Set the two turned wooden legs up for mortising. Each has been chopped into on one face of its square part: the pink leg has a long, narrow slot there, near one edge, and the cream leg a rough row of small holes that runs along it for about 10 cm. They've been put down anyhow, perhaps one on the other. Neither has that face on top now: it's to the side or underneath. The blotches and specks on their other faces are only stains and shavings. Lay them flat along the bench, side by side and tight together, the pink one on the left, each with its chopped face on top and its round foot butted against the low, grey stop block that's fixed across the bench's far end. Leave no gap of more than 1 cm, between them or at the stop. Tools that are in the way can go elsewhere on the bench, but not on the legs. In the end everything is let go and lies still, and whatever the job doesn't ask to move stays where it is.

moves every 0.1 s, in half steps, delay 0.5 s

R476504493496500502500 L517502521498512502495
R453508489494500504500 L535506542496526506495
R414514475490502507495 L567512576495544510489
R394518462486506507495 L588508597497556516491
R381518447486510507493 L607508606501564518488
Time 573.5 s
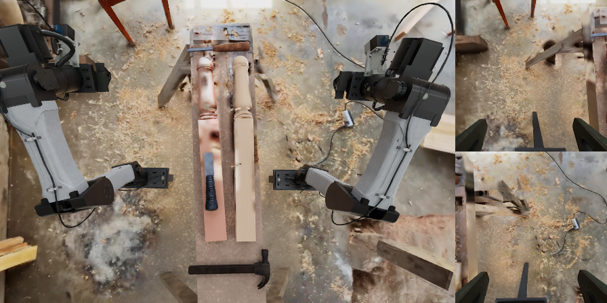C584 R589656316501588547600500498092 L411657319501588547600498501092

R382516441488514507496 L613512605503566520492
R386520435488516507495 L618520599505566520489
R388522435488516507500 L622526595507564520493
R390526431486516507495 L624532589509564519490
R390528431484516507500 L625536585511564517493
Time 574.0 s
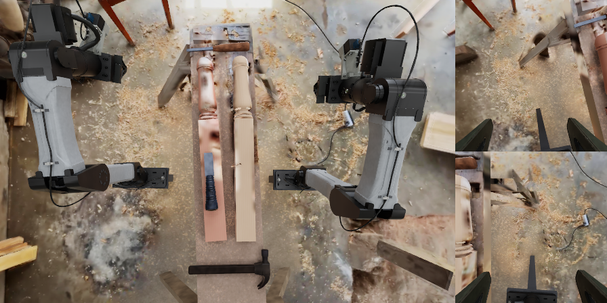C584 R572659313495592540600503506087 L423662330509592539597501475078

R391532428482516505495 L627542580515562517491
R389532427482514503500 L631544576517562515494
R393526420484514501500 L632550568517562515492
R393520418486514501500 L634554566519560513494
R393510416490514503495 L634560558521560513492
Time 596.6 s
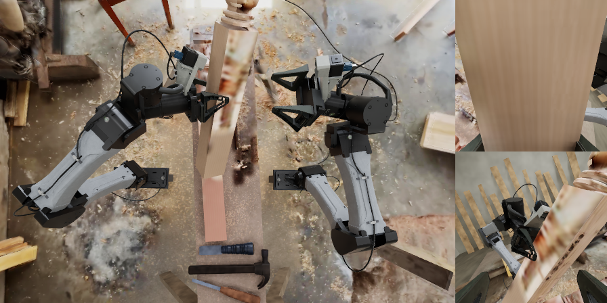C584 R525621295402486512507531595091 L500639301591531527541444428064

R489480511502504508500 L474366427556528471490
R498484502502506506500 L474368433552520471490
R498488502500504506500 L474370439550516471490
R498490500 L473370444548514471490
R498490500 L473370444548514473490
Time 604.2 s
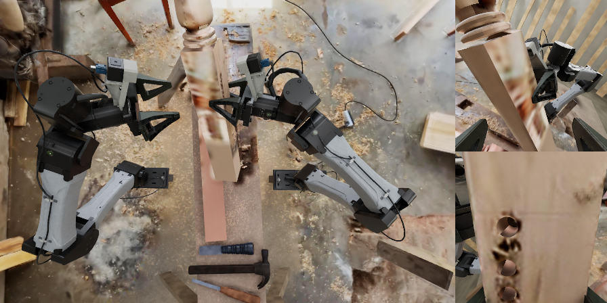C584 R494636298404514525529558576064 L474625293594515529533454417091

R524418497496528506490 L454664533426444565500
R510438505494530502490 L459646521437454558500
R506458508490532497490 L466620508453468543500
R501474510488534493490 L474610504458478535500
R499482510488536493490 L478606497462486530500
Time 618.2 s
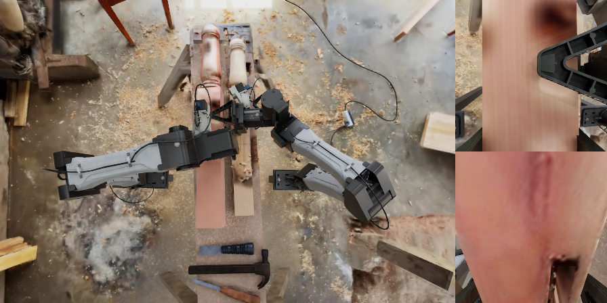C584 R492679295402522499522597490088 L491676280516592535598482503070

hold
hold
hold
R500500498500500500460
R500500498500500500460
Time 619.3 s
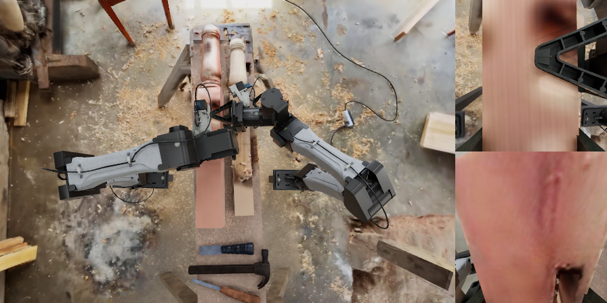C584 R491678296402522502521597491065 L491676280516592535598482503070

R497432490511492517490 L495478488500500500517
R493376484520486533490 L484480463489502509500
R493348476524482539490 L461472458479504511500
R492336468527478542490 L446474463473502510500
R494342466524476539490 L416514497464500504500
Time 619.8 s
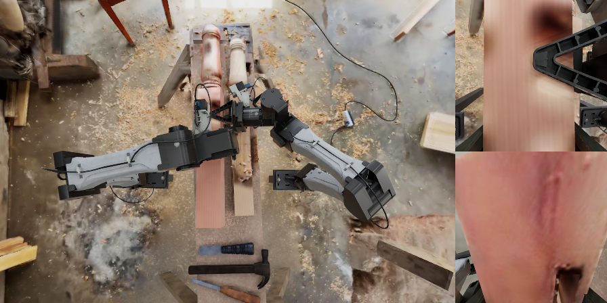C584 R492680296403524503524597489065 L492674282517591539598480503082

R494342466522476539490 L391554527456498501500
R494344466522478539490 L378602529450508497471
R494344466522478539490 L388636511443522493471
R486342467522478533490 L447670481437550478466
R478340469520478525490 L501686458433572460479
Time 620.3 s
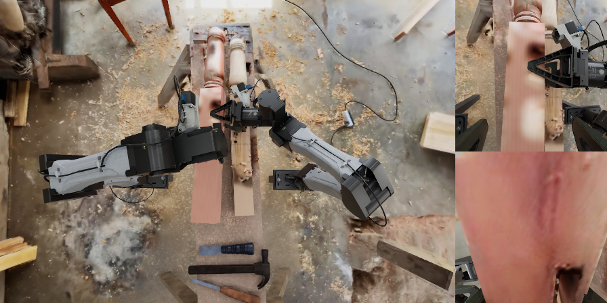C584 R492684298404527506526596488065 L486657283524587544596472504090

R468344470519478511490 L552704435430584442470
R462348474520480501490 L573706421431584428480
R461358480524482493490 L570682406441570419477
R457370487525484486490 L558660396447556415486
R461392492525486478490 L544618393455540423485
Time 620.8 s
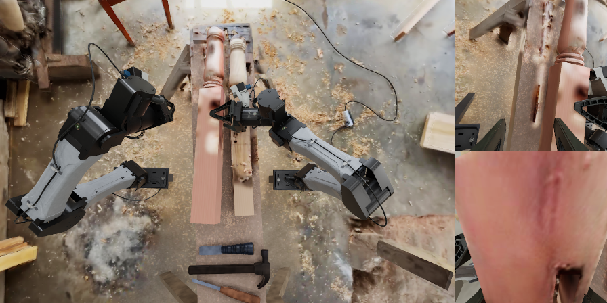C584 R491683298404528505527595487065 L460666298532586539590459517047

R466410496524488472490 L534586396458528432492
R470426500522488469490 L526548408461520448500
R472434504520488467490 L519530419462516462500
R478440503520488465490 L516522429462512472500
R484450501520488463490 L512524433462510476500
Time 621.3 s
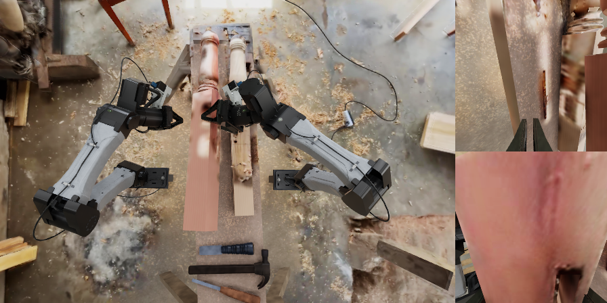C584 R487679294417555499555582485065 L466700297567574508574433496004

R494460500518486459490 L510528435463508478500
R502474500517484455490 L510528435463508480500
R504502504516484459490 L510522441467506482500
R506528508514484465490 L511506455475506483500
R502544508511488481490 L510496469483504485500
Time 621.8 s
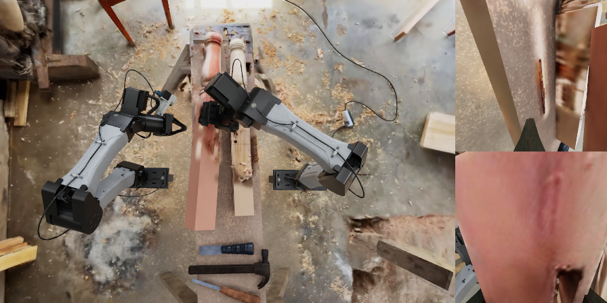C584 R488684294454589499589545491065 L468704293578562501562422491000

R504548506507492492490 L509490483491504487500
R510540501504494498490 L507490490495502488500
R520538493500494494490 L506494494498502492500
R525526486497494490490 L502498498
R521518487496494492490
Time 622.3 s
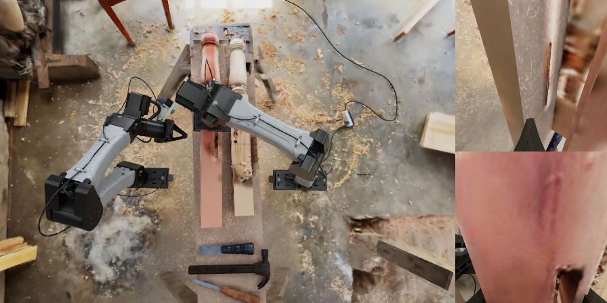C584 R489692294491600504600509501065 L468709286581559492559419500000

R523502519506496492490
R525492549515500491490
R528484572521502491490
R530476592528502492490
R528468598528500494490
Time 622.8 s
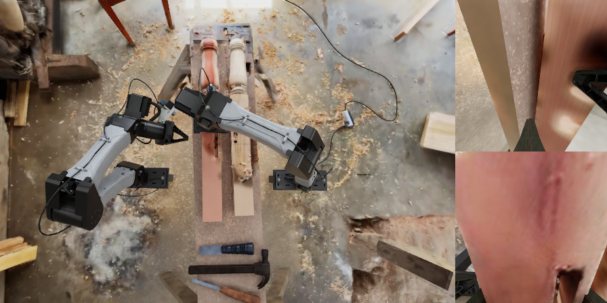C584 R489703295495600506600505502065 L469708285584553489554416503000

R526468597528500492490
R523472577524498493490
R520474565524498493490
R516490529512492493490
R510508493498488494490
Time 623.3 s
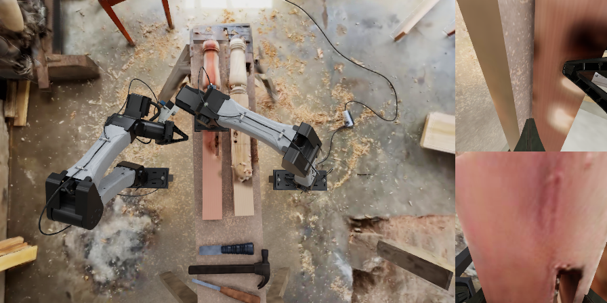C584 R490706298498600505600502500065 L469708285584553489554416502000

R510506495498488494490
R512506497500490494490
R512506501500490494490
R512506501500490494490
R512506501500490494490
R512506501500490494490
R512506501500490494490
R512506501500490494490
R512506501500490494490
R510506499500490494490
R508504500500492496490
R506504500
R504504500
R502504498
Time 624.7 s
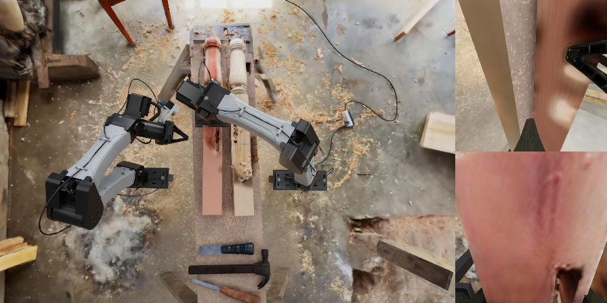C584 R491706300499600504600501500064 L469708285584554489554416502000

R502504498
R502504498
R502504498
R502504498
R504504498
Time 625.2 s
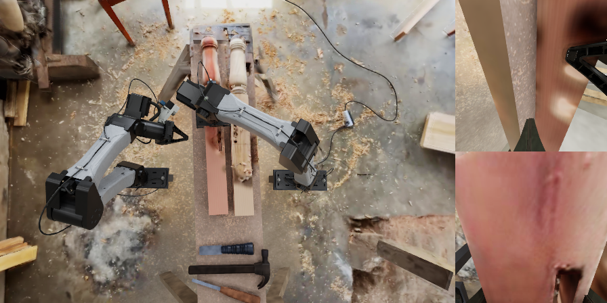C584 R492706300500600504600499506064 L469708285584554489554416502000

R504504498
R502504500
R502504498
R502504498
R502504498498502498518 L512500501500500502500
R502504500498504498518 L524500503
R500492500498504498515 L542500501
R494482502 L556502495492498504500
R490464505 L557502488486496505500
R483448511 L551506483482492505500
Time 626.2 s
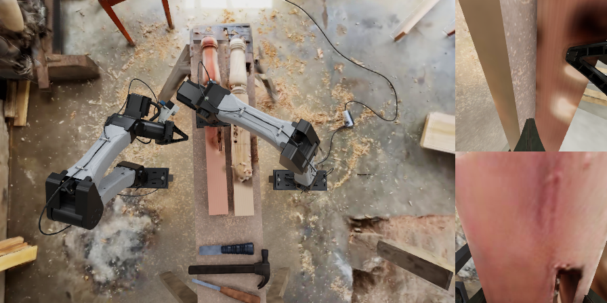C584 R492706300500600505600500506065 L469708285584554489554416502000

R493430510 L539510484480492507500
R503418510 L531514484480492507500
R527424510 L527518486482492507500
R543436511502504506500 L527514490486494507500
R550450505 L531514490490498507500
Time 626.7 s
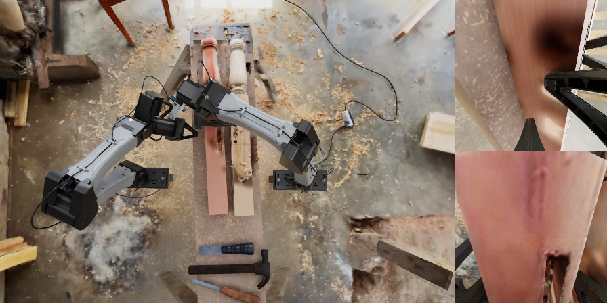C584 R493703300502600504600498506081 L480705288585553491552415493000

R548448499502502506500 L533514490492498504500
R530462496 L537510490494500504500
R516480497 L537506490494500502500
R508490496 L539504490
R506492496 L541502489
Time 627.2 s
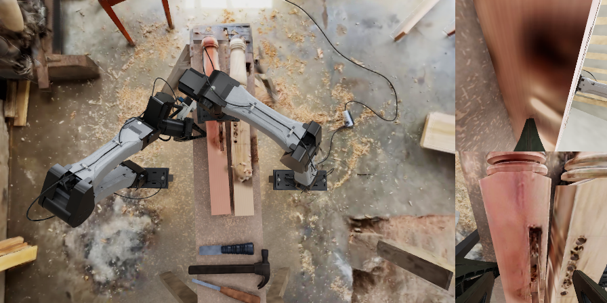C584 R498691301503600503600497505082 L486706287584553491554416500000

R506490498 L541498487
R506490498 L543496487
R504488498 L539494488
R502490498 L533492488500506498500
R500492498 L505488488500506498500
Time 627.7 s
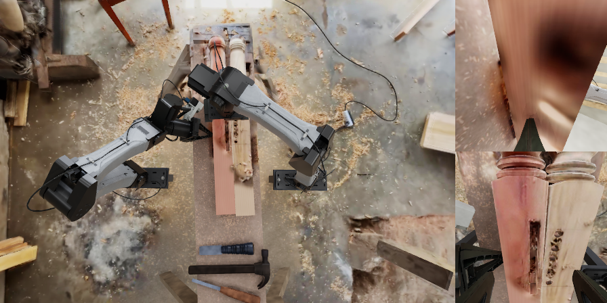C584 R502687301501600504600499506082 L491707288583555492555416503000

R498494500 L479488487502508498500
R498496500 L443476487502508498500
L417460493506508494500
L426442497511508489500
L446432497517512485500
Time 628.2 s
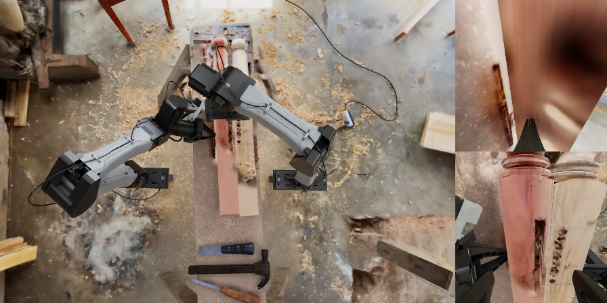C584 R503686301502600504600498506082 L493709288583555492556417505000

L470428500521514483540
L480436501519512485540
L494454500515510487539
L502468500513508489516
L506476500509506491508
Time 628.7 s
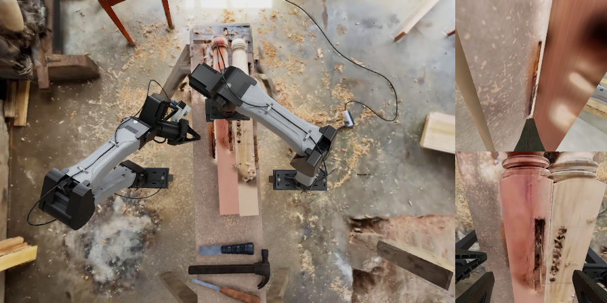C584 R503685300501600504600499505082 L479707285580559489560421513000

L504480498507506492500
L504480500506504494500
L504480500504504494500
L504484500504502496500
L504488500
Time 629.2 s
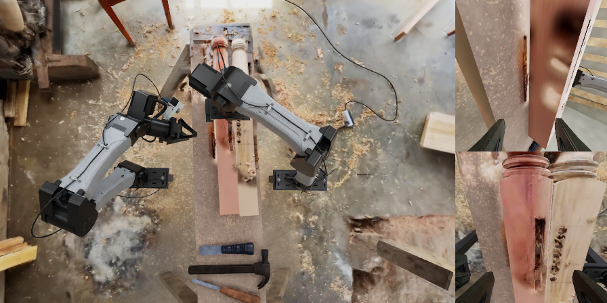C584 R503685300501600504600499505082 L474701285582556489557418506054

L502494500
hold
hold
hold
hold
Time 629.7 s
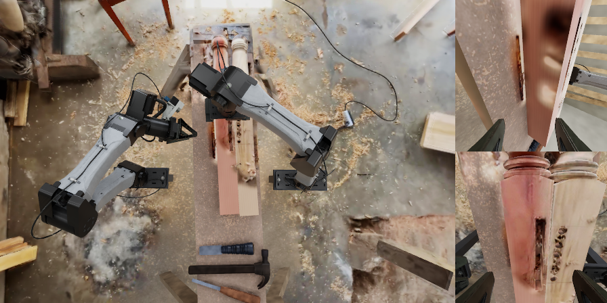C584 R503685301500600504600499505082 L475699285583555489555417503054

hold
hold
hold
hold
hold
